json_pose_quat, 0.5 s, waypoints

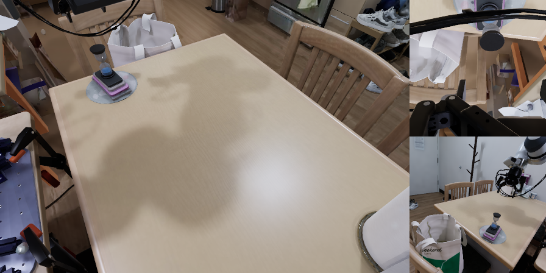R 414 282 259, -9 53 -84, -99 -16 0, 88. Camera 372 -423 533, 31 55 -78, 87 -49 -1
{"arm": {"position": [0.414, 0.282, 0.259], "rotation": [0.182, -0.731, 0.621, 0.216], "gripper": 0.088}}

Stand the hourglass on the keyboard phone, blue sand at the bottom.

{"arm": {"position": [0.413, 0.283, 0.261], "rotation": [0.183, -0.732, 0.620, 0.215]}}
